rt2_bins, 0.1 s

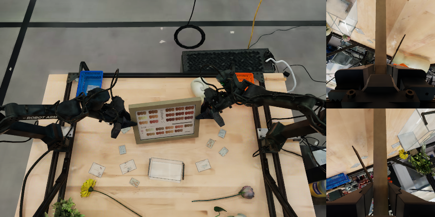R 91 -137 152, -30 82 -49, -92 -11 38, 20. L 60 124 158, -8 -87 -49, 92 12 -37, 19. Camera -275 -10 1047, 40 2 -91, 1 -100 -1

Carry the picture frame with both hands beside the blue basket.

0 131 130 128 128 128 126 255 131 130 128 128 128 128 255
